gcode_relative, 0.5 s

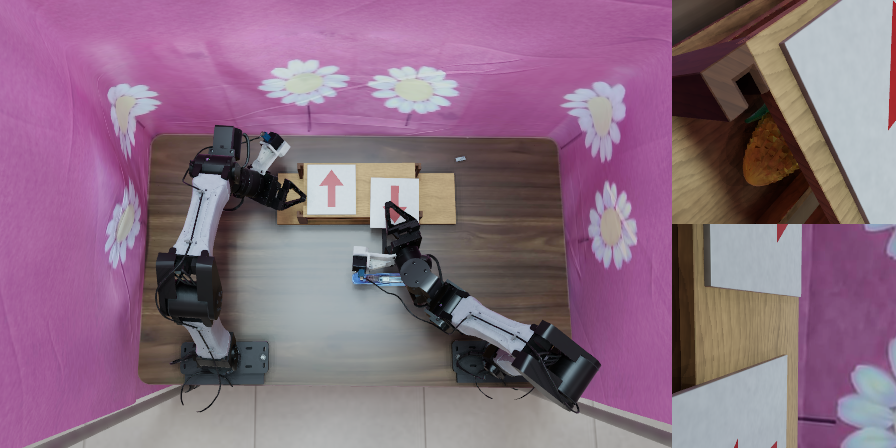R 299 -58 140, 89 35 -30, 31 0 95, 95. L 365 161 110, -1 -71 -71, -43 -64 64, 94. Camera 82 57 1314, 17 0 -99, 0 -100 0

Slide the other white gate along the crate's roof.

T1 G91 G1 X0.1 Y0.7 Z0.5 A0.1 B-0.2 C0.4 S94.2
T2 G91 G1 X3.5 Y-22.6 Z4.2 A2.3 B13.3 C13.2 S94.6
